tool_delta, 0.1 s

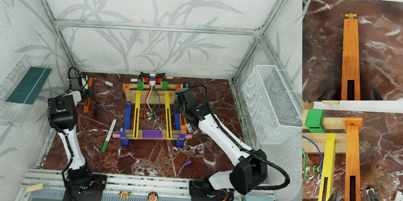R 162 745 503, 1 69 72, 100 0 -2, 35. L -418 940 732, -5 71 70, 100 0 6, 48. Camera 967, 0 82 57, 100 0 0

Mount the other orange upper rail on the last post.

R500500500500500500501 L502500513500501499501
